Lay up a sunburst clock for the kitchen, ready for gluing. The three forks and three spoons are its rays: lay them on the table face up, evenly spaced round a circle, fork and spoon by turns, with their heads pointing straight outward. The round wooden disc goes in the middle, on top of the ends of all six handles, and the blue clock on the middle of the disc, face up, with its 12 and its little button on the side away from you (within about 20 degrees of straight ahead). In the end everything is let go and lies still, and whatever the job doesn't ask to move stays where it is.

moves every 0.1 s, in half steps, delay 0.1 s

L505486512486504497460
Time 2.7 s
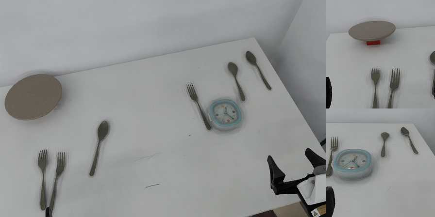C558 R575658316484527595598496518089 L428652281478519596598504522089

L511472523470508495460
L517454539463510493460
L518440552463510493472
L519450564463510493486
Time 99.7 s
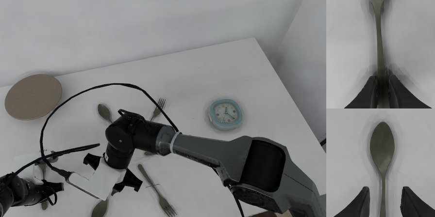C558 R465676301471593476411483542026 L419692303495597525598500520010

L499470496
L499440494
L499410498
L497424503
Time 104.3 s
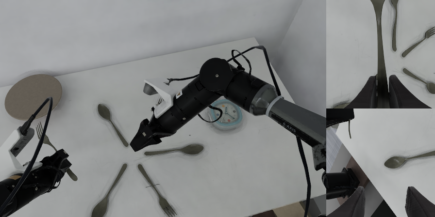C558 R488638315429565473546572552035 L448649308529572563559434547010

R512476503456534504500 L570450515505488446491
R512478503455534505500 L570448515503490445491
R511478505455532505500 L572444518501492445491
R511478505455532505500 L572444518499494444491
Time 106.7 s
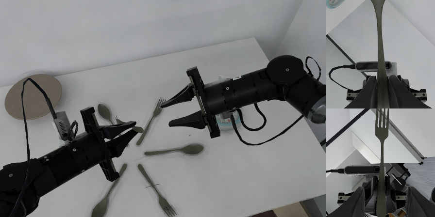C558 R502622323408539491535568435035 L485624318573528562471430565010

R492500500485500509500 L520478493498508483491
R492502500488498507500 L518480492499508487491
R492502500488498507500 L514486495500506492491
R492502500488498507500 L507492496499504494491
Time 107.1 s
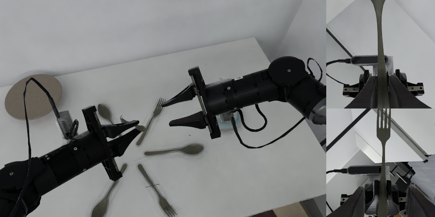C558 R502621323408537491533567434035 L488622317576524560469432567010

R494504501490498506500 L502498499
R496508501493498502500
R498508501
R498504500
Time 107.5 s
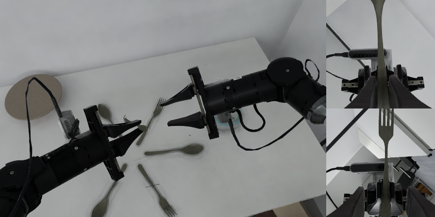C558 R501622323407535490532565431035 L488621317577523559468433567010

hold
hold
hold
R482506498
R462514497
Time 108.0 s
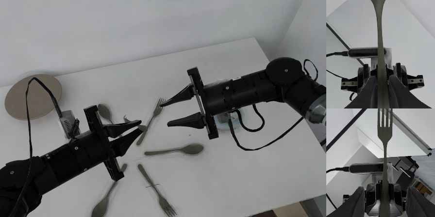C558 R501622323407535489532565431035 L488621317577523559468433567010

R449520498
R443522498
R444518501
R451514500
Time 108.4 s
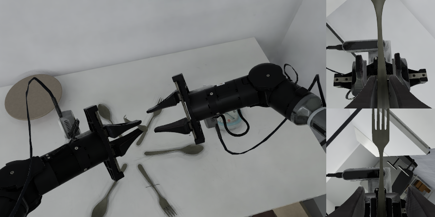C558 R492627321407535487534564431035 L488621317577523559469433567010

R461508501
R467502502505502503500
R471498501505502503500
R475494500506502501500
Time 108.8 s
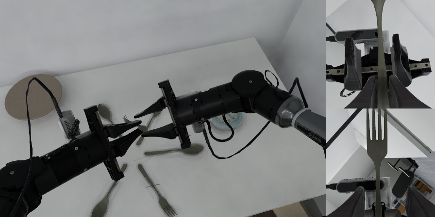C558 R486630321407535488533563430035 L488621317577523559469433567010

R480492499506502501500
R482490500506500501500
R482490500506500501500
R480490499508500502500
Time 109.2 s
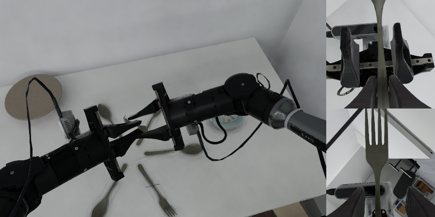C558 R484631321407535488533563429035 L488621317577523559469433567010

R484488498508500502500
R490486500508500502500
R494484501508500502500
R496484499508500502465
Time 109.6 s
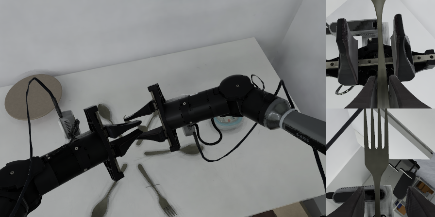C558 R482632321407535488533563429035 L488621317577523559469433567010

R496482499508500502465
R498486500506500501481
R501490496
R501490496
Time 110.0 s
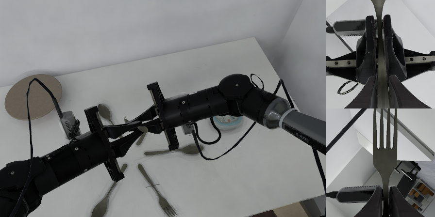C558 R482631321407535490532564430005 L488622316578523559469434568010

R501490496
R500492498
R500492498
R500494498
R500496498
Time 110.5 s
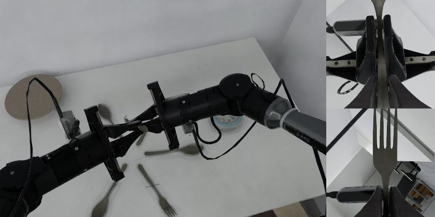C558 R482631322407535490532565431005 L489621316578523559469433568010

R500496498
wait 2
L500502500500498502526
L500502500500498502526
L498502501500498502519
R500506500
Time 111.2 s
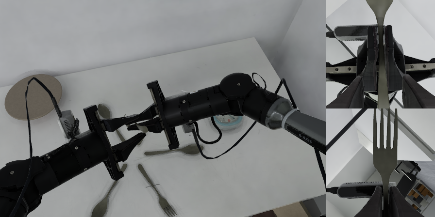C558 R481629321407535490532566432005 L488621317577523560468433567035

R501508502
R500508502
R500508502
R501508502
R501506502
R500506502 L478490482
R500506502 L453484464500502498500
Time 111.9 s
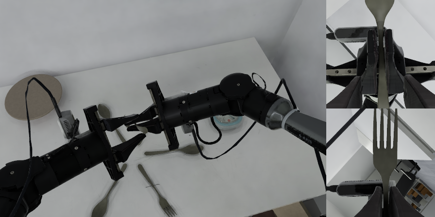C558 R481629320407535489532566432005 L487621316577524560469433567035

R501506502 L457488465
R501506502 L453494457499502504500
R501504502 L445498456500500508500
L453500464498498508500
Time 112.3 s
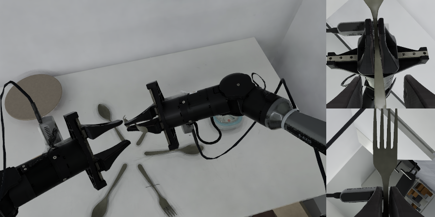C558 R482630321407535490532565432005 L477618309575525561470430565035

R491508502513492497496 L453512472500496518500
R481514503528484495496 L447522481501490531500
R474516504541478494496 L440530485501486539500
R470514503547474493496 L439532489502484544500
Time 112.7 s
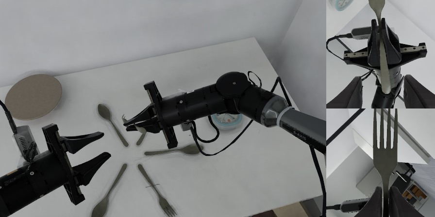C558 R479633322409539487539572443005 L469620304568537564482424563035

R469514501549474494496 L438532493500484543500
R469516501549474494496 L433534496497484545500
R471516501549472494496 L428538499495484546500
R470516505548474496496 L426542500493484546500
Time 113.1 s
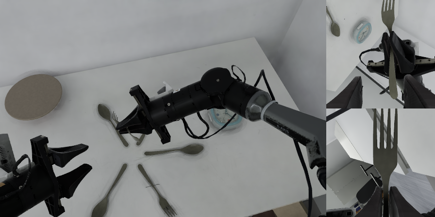C558 R474637322413546483549581468005 L460626300553554566499423563035

R469518507550472496496 L422546499490484547500
R470518505550472496496 L419546501490484547500
R470518505550472496496 L416546500490486549500
R469516507550472496496 L411548503490486549500
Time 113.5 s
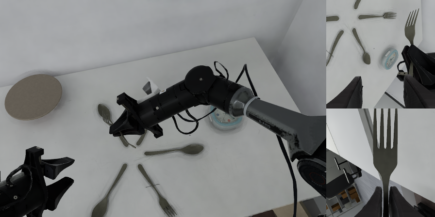C558 R470642323417552481554584492005 L452632296538568563515429569035

R469514507550472498496 L408548504488488550500
R469514509550472498496 L408548504488490550500
R471514509550472498496 L406548506485494552500
R471514509550472498496 L408550506483496551500
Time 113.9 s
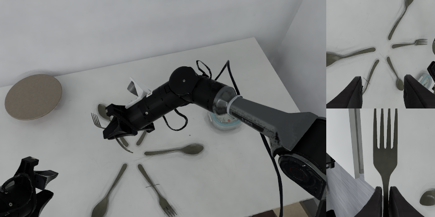C558 R466648324422559479555581520005 L441640292519581556530441575035

R470514511552472498496 L408554506481498551500
R468512513551472500496 L407556508479500550500
R468510513551472500496 L408560506475504550500
R468508515551472502496 L410560505475508550500
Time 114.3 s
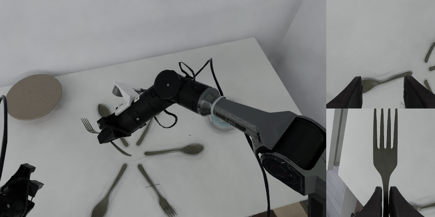C558 R461656324428566478550571550005 L429649289499591541544464582035

R467506517553470503496 L413562503473510549500
R465506516553470503496 L413562503471512549500
R465506516553470503496 L417560504470516546500
R465506518553470503496 L417560502468518546500
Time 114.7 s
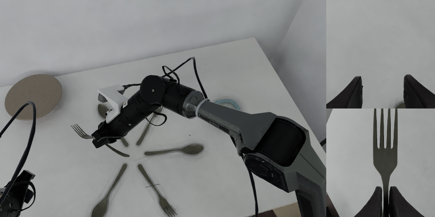C558 R457663324434572479539557572005 L420658287483596524553488584035

R464504520553470503496 L436540507479516534500
R464502520552470505496 L454522511490512524500
R464502520552470505496 L468508515498510518500
R464502522552470505496 L472506514500508516500
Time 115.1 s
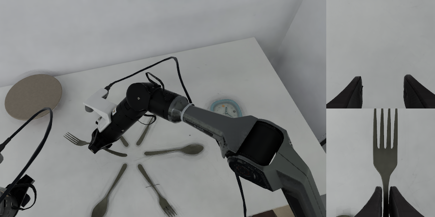C558 R454670325439577481526543587005 L417662286478596518556497583035

R461502523552470507496 L472506514501508515500
R459500523552470507496 L472506514501508515500
R459500525554468507496 L477504511501508513500
R456500526554468507496 L484502506500506510500
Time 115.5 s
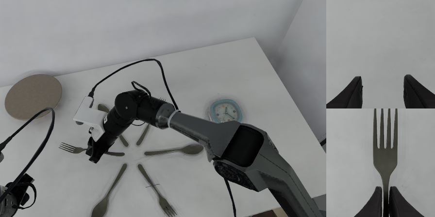C558 R450679326444581484508525597005 L415662288475595519558499582035

R460508527549472508496 L489500503499504506500
R463516526543478509496 L494500501
R469512527534488513496
R470504528527496515496
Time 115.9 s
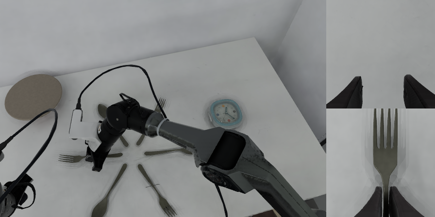C558 R447691326449585486491511599005 L413663288473594519559501580035

R472486528523502516496
R477482525519504515496
R482488522516504510496
R485494519517504508496
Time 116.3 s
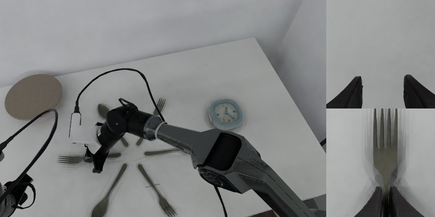C558 R445691327446583488490507599005 L413663288473594519560501580035

R487492517515504508496
R487492517515504508496
R490492516513504505523
R492492517513504505523
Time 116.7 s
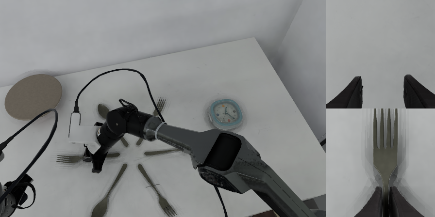C558 R444691327444582489490506599012 L413663288473594519560501580035

R492492517513504505516
R495494521514504503500
R497494522514504503500
R497494522514504503500
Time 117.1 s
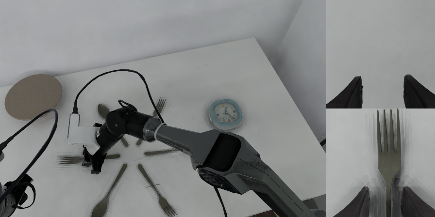C558 R444691326444582489490506599027 L413663288473594519560501580035

R497494522514504503500
R497472522514504503500
R497452520512504503500
R498454516508504502500
R497440514507504504500
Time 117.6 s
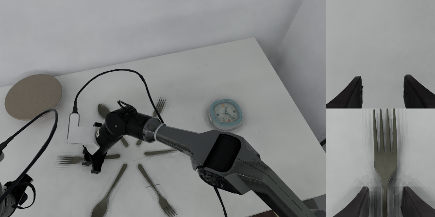C558 R445691327446584492491504600027 L413663288473594519560501580035

R495428511507502506500
R493420511508502508500
R489414512508502510500
R486410515509502513500
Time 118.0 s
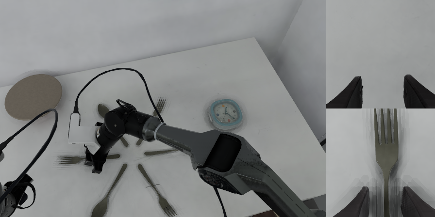C558 R446690327449585491491506599027 L413663288473594519560501580035

R484410515509502515500
R486410515509502515500
R486412515511502513500
R486412515511502513500
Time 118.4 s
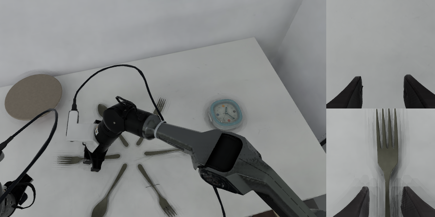C558 R446687327448585490491506599027 L413663288473594519560501580035

R486416515511502513500
R486422513509502515500
R486428513509502515500
R486430515509502515500
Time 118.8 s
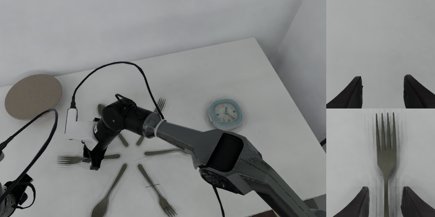C558 R446685327449585490491506599027 L413663288473594519560501580035

R486430515509502515500
R486430513509502515500
R487440511509502513500
R492462508506502508500
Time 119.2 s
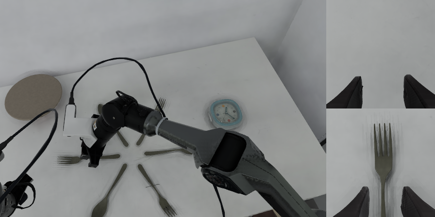C558 R445678328445583493491503600027 L413663288473594519560501580035

R494484507
R497498505
R497502503
R498504501
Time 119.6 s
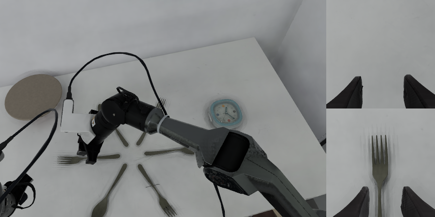C558 R444676329444582494491501600027 L413663288473594519560501580035

R498504501
hold
hold
hold
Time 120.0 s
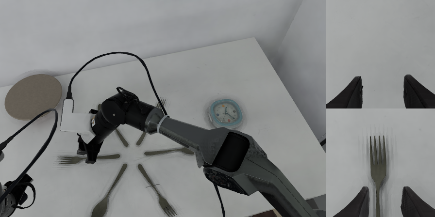C558 R444676329443582495492501600027 L413663288473594519560501580035

R500504498
hold
hold
R500504498
R500504498
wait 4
L500496518515494498510
L497492538530488495510
L497490555541484492505
L496490559546480491500
L497492563548478489500
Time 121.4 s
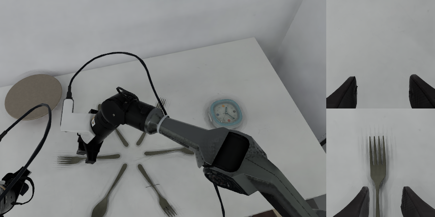C558 R444676329443582495492501600027 L413662295473591533555486583045

L495490569548478487500
L494492575549478483500
L493494579549478483500
L492498581548478481500
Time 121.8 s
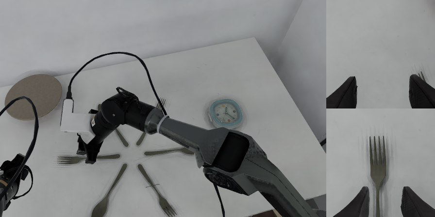C558 R444676329443582495492501600027 L412662307474582552542461582045

L493496585548476479500
L491496586550476480500
L491494588551476478500
L492492591551480478500
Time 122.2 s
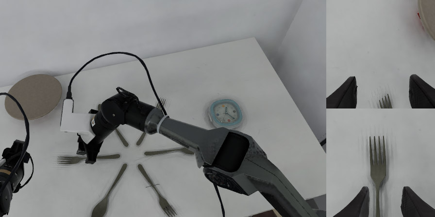C558 R444676329443582495492501600027 L410665317475574563528443578045

L491488593553482478500
L491486593553480476500
L493484593554480472500
L492482589553482476500
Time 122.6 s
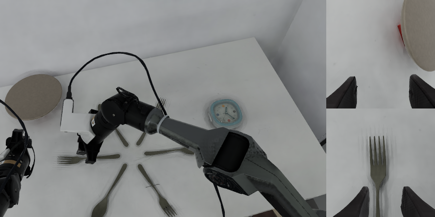C558 R444676329443582495492501600027 L409670329477565573512428568045

L491474584551484478500
L492466574547486483500
L490460564545488486500
L493458554540490489500
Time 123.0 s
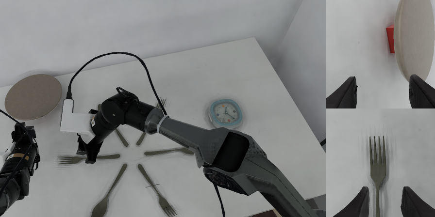C558 R444676329443582495492501600027 L409675340478555580498417556045

L492454548537492493500
L492450541534492494500
L491446537532492496500
L491446535532492496500
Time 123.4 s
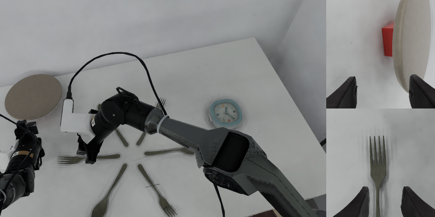C558 R444676329443582495492501600027 L408677344478552582493415552045

L491446535532492496500
L491444535532492496500
L491440529531494499500
L492436525529494501500
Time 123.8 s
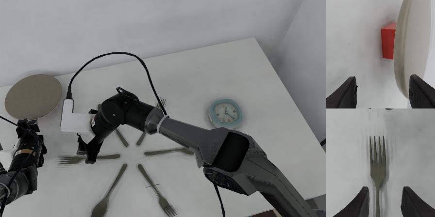C558 R444676329443582495492501600027 L408679346478550584490413549045

L493436521526494502500
L493436519524496502500
L491434518524496502500
L492434517524496502500
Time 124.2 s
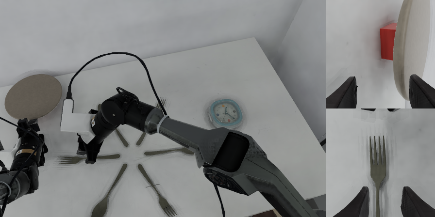C558 R444676329443582495492501600027 L408678347477547585489412546045

L494440515522496503500
L495456511516498502500
L497474505510498500500
L500490502
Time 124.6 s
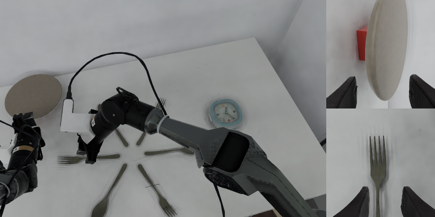C558 R444676329443582495492501600027 L407672349476541588489409539045

hold
hold
hold
hold
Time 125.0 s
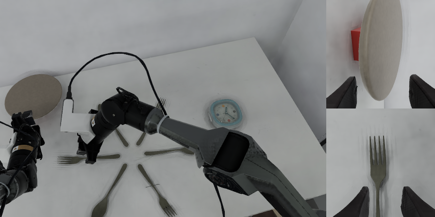C558 R444676329443582495492501600027 L407671349475540588489408538045

L498516510
L495532519
L493544527
L492548531
L490534533
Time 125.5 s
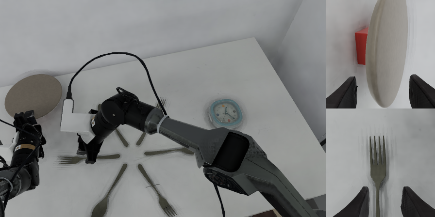C558 R444676329443582495492501600027 L406677352475540588489408538045

L489522534
L491512537
L491508537
L489508534
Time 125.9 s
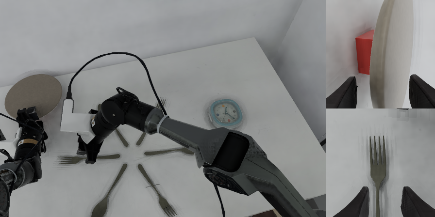C558 R444676329443582495492501600027 L405679359475538589490407536045

L490510533
L495510521
L498510510
L500498502503500503489
